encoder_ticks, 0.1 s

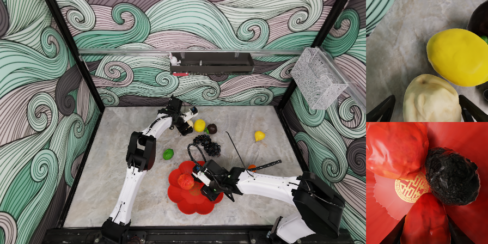R joints 52 90 47 -26 0 3, 200 -49 38, 23 27 -93, 76 -65 0, 52. L joints -20 152 133 -38 17 36, 574 37 33, 38 -46 -80, -86 -50 -12, 93. Camera -119 59 883, 64 0 -76, 0 -100 0
2642,3075,2578,1751,2051,2079,52,1825,3775,3559,1612,2246,2459,93

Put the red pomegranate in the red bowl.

2640,3091,2579,1756,2050,2077,12,1818,3776,3563,1610,2240,2462,93
